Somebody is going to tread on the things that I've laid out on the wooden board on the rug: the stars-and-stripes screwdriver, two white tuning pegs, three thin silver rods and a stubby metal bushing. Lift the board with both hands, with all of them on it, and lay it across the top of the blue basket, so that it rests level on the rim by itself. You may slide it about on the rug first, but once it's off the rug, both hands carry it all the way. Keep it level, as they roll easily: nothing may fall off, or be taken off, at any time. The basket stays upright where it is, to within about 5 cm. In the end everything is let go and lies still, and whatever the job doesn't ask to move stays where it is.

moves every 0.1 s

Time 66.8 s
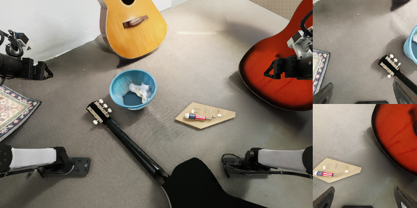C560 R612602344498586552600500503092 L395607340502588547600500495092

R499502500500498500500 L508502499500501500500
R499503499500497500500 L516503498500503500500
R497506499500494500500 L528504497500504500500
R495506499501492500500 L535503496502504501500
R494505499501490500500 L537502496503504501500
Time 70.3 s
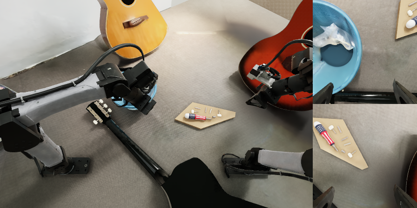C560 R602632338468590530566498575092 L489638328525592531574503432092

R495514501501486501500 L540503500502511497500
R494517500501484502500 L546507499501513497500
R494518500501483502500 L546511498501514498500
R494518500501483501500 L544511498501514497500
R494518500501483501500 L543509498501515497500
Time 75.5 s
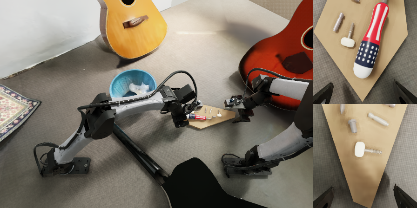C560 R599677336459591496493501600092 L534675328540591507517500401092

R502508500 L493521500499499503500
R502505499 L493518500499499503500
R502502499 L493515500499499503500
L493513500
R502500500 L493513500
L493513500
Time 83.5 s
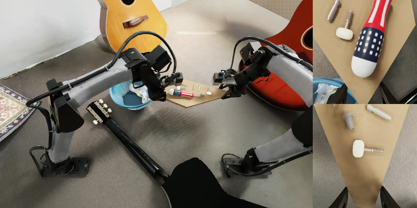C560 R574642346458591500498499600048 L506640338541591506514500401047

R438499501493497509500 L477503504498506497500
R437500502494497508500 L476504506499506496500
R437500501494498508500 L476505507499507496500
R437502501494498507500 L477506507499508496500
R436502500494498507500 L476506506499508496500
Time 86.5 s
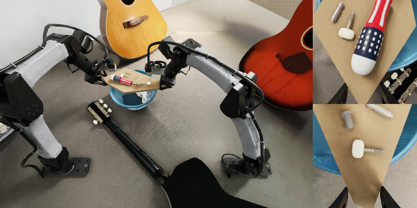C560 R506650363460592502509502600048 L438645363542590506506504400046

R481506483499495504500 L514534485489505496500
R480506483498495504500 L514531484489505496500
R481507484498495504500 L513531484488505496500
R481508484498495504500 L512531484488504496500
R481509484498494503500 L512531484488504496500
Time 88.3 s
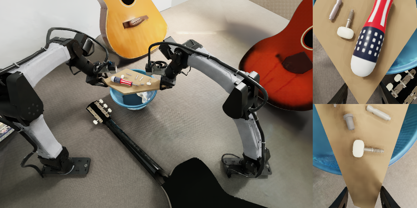C560 R506649363459591504510500600048 L438649363542590506505504400046

R481506484498494503500 L512540478484504498500
R481506484498494503500 L512540477484504498500
R482506484498494503500 L513540477484504498500
R482506484498494502500 L513541477484504498500
R483507484498494502500 L514539477484504497500
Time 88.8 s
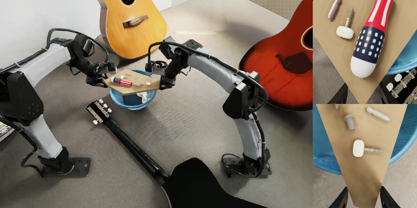C560 R506649363458591503509501600048 L437650363542591506505504400046

R483507485498494502500 L514538477484504497500
R483507485498494502500 L514538478484504497500
R483507485498494502500 L514538478484504497500
R483507485498494502500 L514538478484504497500
R483507485498494502500 L514538478484504497500
R483507485498494502500 L514538478484504497500
R483507485498494502500 L514538478485504497500
R491505493500497500500 L504538481486502501500
R499503502503500497500 L494538484487500504500
R503502505504501496531 L489538486488499506533
R506501508505502496531 L483538488488498508533
R509502507505502495517 L481535488488498508516
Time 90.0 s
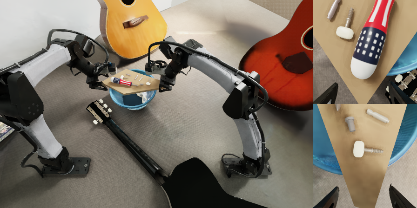C560 R505649363457590503509501600077 L437650363542591506505504400077

R512502506504502494500 L480532489489498508500
R514495507504502495500 L481522492490499507500
R515489508505502496500 L481512495492499506500
R518476506505501498500 L479496499495499505500
R523465507505500499500 L478485501496500503500
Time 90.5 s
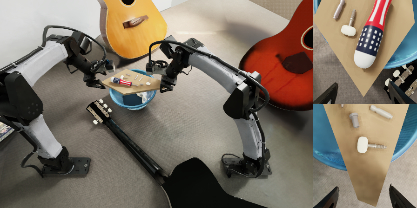C560 R508646361458591501510503599077 L435645363542591505505503400077

R525457506504500500500 L476476500497500502500
R524456505504499500500 L476471502499501501500
R519466504504499500500 L480478500
R514478505505499499500 L483487500498501502500
R512494506504499497500 L487504499495500502500
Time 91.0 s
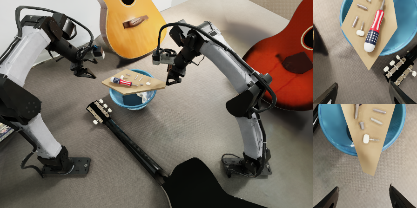C560 R513631360454589500509504600077 L431628365545589511504510401077

R510500507504500496500 L488516498493500503500
R510502508504500496500 L489521497492499504500
R511502508504500495500 L489522497491499504500
R511503508504501495500 L489522497491499504500
R510503509504501495500 L489522497491499504500
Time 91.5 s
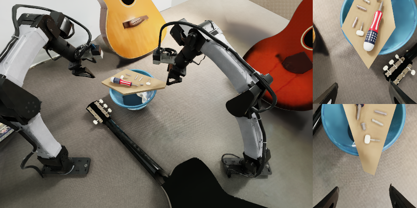C560 R513630360454589500508504600077 L430627364545589510503509400077

R510505509503501495500 L491522500493499504500
R507504507503501496500 L493519500494499504500
R504504504502500497500 L495513499496499503500
R502505502 L496509498497499502500
R501504501 L498506497
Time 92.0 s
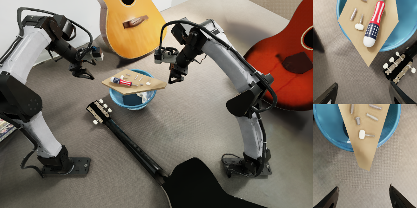C560 R515630362457590503508500600077 L428631365543590507504506400077

R500504500 L499505497
R499504499 L500504498
R499503499 L500502499
R499503499
R499502499
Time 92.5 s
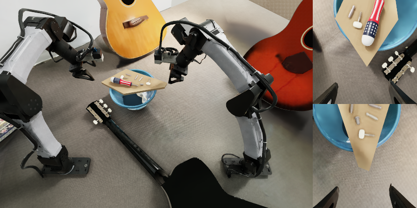C560 R516630362457590504508500600077 L428632364542591505504504400078

R499502499
R499502499
R499502499
R499502499
R499502499
R500502499
R500502499
R499502499
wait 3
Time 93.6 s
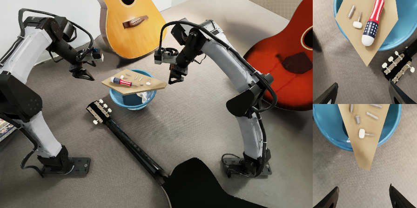C560 R516631362457590503508500600077 L428632364542591505504504400078

hold
hold
hold
hold
hold
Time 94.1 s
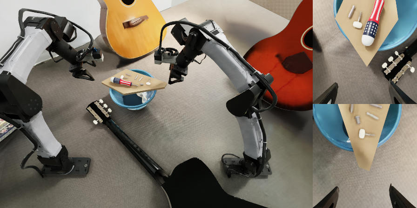C560 R516631362457590503508500600077 L428632364542591505504504400078

hold
hold
hold
hold
hold
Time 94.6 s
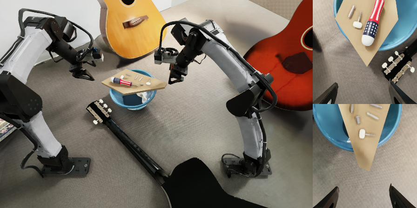C560 R516631362457590503508500600077 L428632364542591505504504400078

done
